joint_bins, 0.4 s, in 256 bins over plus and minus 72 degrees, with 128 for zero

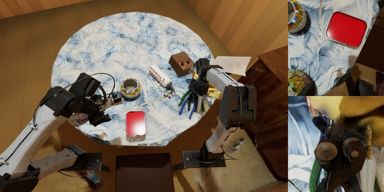R joints 1 107 74 -51 2 27, 360 -309 43, 10 -4 -99, -44 -90 -1, 32. L joints -33 65 73 -78 14 32, 165 154 228, 15 -37 -91, -93 -38 0, 61. Camera -88 17 867, 46 -3 -89, -2 -100 2

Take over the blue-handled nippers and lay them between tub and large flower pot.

130 123 138 113 128 129 57 128 128 128 128 128 128 171
